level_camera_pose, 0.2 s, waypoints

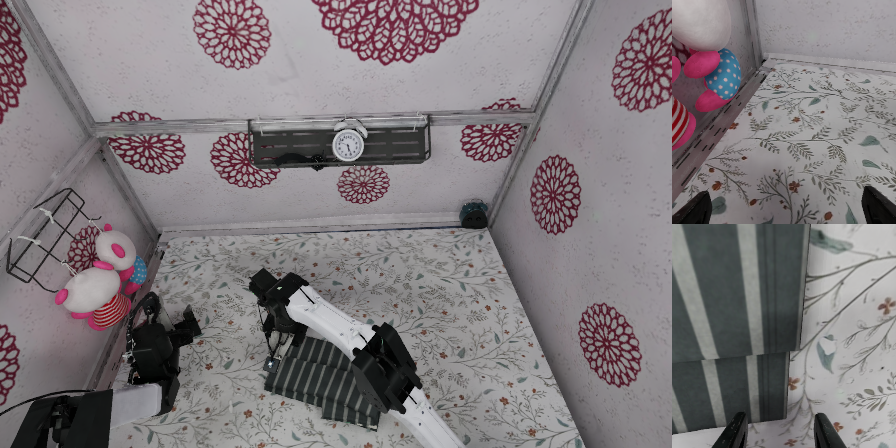R -146 846 401, -16 99 5, -95 -16 26, 41. L -437 784 434, -35 31 89, 93 1 36, 92. Camera 887, -1 72 69, 100 2 0
R464711350484599505405484526041 L391696358465531589593501536092

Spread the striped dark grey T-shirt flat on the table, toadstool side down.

R463719350485599504405485527040
